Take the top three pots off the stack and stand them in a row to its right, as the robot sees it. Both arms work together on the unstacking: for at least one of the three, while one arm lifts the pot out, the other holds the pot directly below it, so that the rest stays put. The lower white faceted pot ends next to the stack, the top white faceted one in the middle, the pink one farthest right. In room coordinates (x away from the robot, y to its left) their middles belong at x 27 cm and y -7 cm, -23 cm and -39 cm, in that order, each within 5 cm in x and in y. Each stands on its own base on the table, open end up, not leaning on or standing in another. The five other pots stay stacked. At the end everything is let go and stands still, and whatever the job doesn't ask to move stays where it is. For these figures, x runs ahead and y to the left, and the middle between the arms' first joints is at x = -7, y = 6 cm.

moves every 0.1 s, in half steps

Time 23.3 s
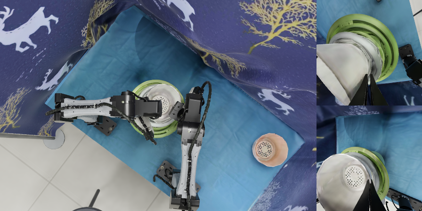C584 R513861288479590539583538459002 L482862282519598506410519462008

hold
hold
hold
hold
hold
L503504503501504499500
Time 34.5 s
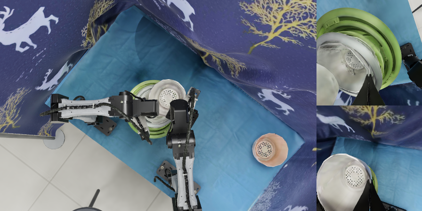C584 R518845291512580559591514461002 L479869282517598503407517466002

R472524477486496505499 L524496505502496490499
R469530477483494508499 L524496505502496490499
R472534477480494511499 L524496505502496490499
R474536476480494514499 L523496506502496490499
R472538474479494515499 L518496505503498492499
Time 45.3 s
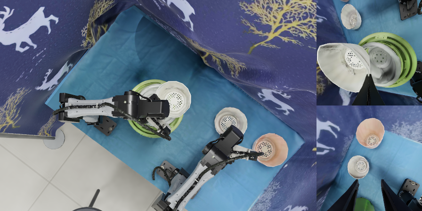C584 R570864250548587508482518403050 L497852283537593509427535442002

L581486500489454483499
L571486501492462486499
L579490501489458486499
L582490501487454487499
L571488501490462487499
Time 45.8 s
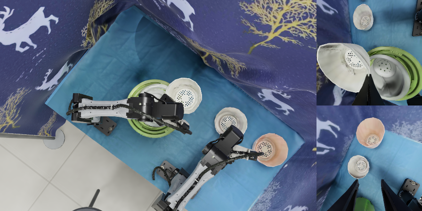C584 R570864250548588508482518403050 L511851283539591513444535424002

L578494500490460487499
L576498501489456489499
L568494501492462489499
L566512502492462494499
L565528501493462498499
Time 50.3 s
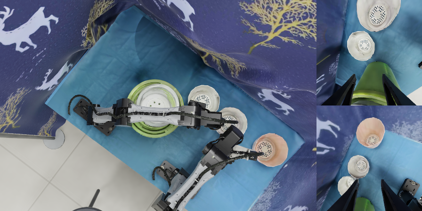C584 R570864250548588508483518403050 L533876283515597520478523405059

L492484500
L496490501
hold
hold
hold
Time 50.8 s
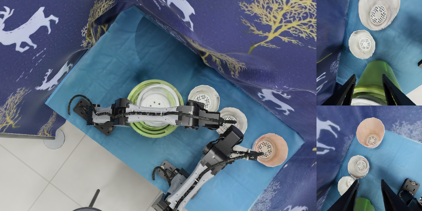C584 R570864250548588508483518403050 L531874283515597521479524405059

hold
hold
hold
hold
hold
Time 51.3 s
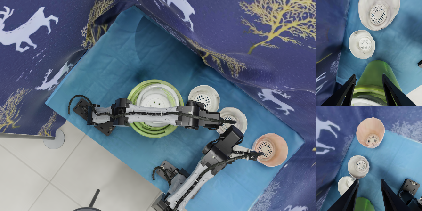C584 R570864250548588508483518403050 L531874283515597521479524405059

hold
hold
hold
hold
hold
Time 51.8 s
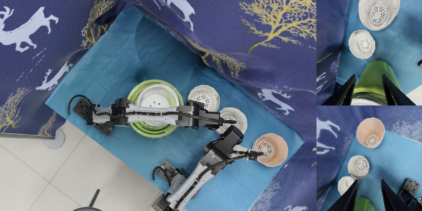C584 R570864250548588508483518403050 L531874283515597521479524405059

done
